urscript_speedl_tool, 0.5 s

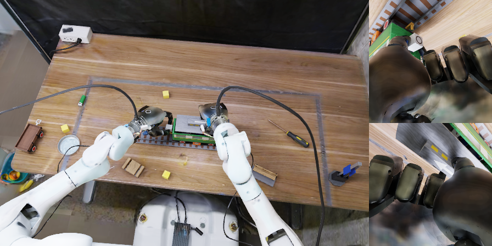R 67 980 475, -34 93 13, -9 10 -99, 18, tips 37 -143 241, 38 -171 241, 32 -137 144, 51 -142 133, 63 -144 118. L -60 1044 487, 39 92 3, 11 -7 99, 17, tips -39 152 232, -40 178 233, -17 148 143, 1 156 132, 19 161 122. Camera 1135, 0 90 44, 100 0 0

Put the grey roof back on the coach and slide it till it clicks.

speedl(in_tool([0.012, 0.004, 0.024, 0.00, 0.00, 0.00]), a=5) # right
rq_move(255) # right
set_thumb([0.000, 0.000, 0.000]) # right
set_index([0.000, 0.000, 0.000]) # right
set_middle([0.000, 0.000, 0.000]) # right
set_ring([0.000, 0.000, 0.000]) # right
set_little([0.000, 0.000, 0.000]) # right
speedl(in_tool([0.000, 0.000, 0.000, 0.00, 0.00, 0.00]), a=5) # left
rq_move(226) # left
set_thumb([0.000, 0.000, 0.000]) # left
set_index([0.000, 0.000, 0.000]) # left
set_middle([0.000, 0.000, 0.000]) # left
set_ring([0.000, 0.000, 0.000]) # left
set_little([0.000, 0.000, 0.000]) # left
